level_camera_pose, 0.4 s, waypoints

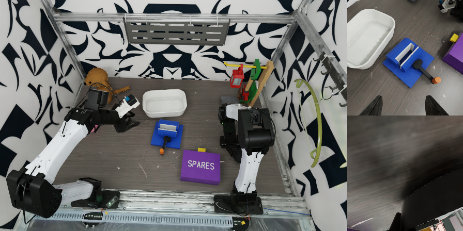R 290 900 387, 22 84 -49, 95 -31 -10, 6. L -163 690 455, 66 66 36, 49 -1 -87, 50. Camera 925, 0 82 57, 100 0 0
R572725347522584451595469490006 L459673364566566536549499413050

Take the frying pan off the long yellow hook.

R574726346525583450593466490000 L459673364566566536549498413050
